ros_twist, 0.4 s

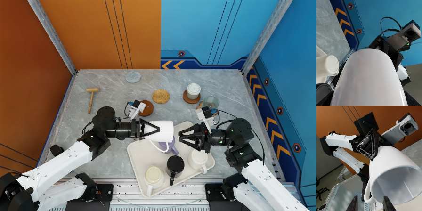R 147 -82 285, 2 100 1, 84 -1 -54, 29. L 180 13 264, 2 -99 -10, -30 -10 95, 79. Camera -90 1 847, 55 0 -84, 0 -100 0

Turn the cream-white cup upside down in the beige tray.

right_twist: {linear: {x: 0.002, y: -0.001, z: 0.000}, angular: {x: 0.00, y: 0.00, z: -0.01}}
right_gripper: {position: 0.030}
left_twist: {linear: {x: -0.001, y: 0.025, z: -0.037}, angular: {x: 0.54, y: -0.07, z: -0.08}}
left_gripper: {position: 0.038}
